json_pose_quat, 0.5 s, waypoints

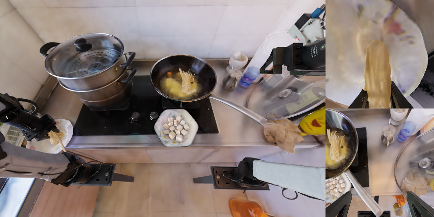R 278 -359 317, 49 0 -87, -3 -100 -1, 92. L 159 507 45, 4 4 -100, 77 -63 0, 32. Camera -25 -9 569, 53 2 -85, 2 -100 -1
{"right": {"position": [0.278, -0.359, 0.317], "rotation": [0.002, -0.968, 0.015, -0.251], "gripper": 0.092}, "left": {"position": [0.159, 0.507, 0.045], "rotation": [0.009, -0.903, -0.428, -0.024], "gripper": 0.032}}

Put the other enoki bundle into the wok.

{"left": {"position": [0.168, 0.517, 0.080], "rotation": [0.024, -0.902, -0.427, -0.055], "gripper": 0.031}}
